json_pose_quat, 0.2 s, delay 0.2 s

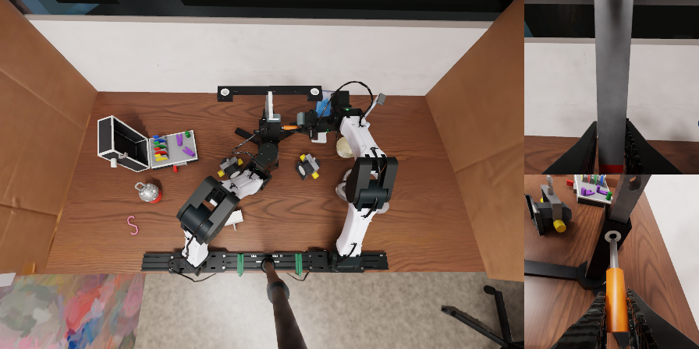R 483 -96 155, 16 87 -47, 94 2 35, 15. L 477 2 258, 99 2 15, 2 -100 1, 20. Camera 26 39 902, 33 -2 -94, 0 -100 2
{"right": {"position": [0.483, -0.096, 0.155], "rotation": [0.244, -0.533, -0.670, -0.455], "gripper": 0.015}, "left": {"position": [0.477, 0.002, 0.258], "rotation": [0.005, -0.652, -0.008, -0.758], "gripper": 0.020}}

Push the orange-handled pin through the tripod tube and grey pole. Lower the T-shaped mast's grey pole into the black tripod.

{"right": {"rotation": [0.244, -0.533, -0.669, -0.456], "gripper": 0.000}, "left": {"position": [0.478, 0.001, 0.241], "rotation": [0.006, -0.656, -0.004, -0.755], "gripper": 0.016}}
